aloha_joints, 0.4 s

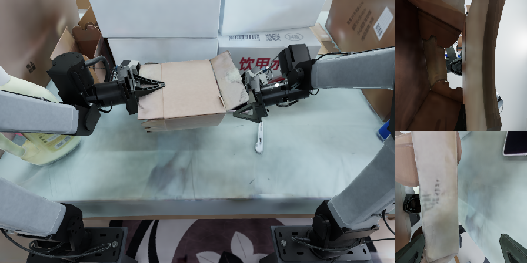R joints 6 97 58 -24 -61 26, 333 -96 140, 12 89 -43, 2 -44 -90, 92. L joints -5 86 33 52 70 -90, 313 92 224, 26 -97 -1, 3 0 100, 2. Camera -89 3 558, 61 0 -79, -1 -100 0
[-0.094, 1.509, 0.572, 0.911, 1.219, -1.573, 0.02, 0.107, 1.699, 1.008, -0.414, -1.065, 0.445, 1.00]

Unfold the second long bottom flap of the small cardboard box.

[-0.088, 1.515, 0.575, 0.913, 1.230, -1.577, 0.00, 0.206, 1.814, 1.014, -0.197, -1.212, 0.619, 1.00]
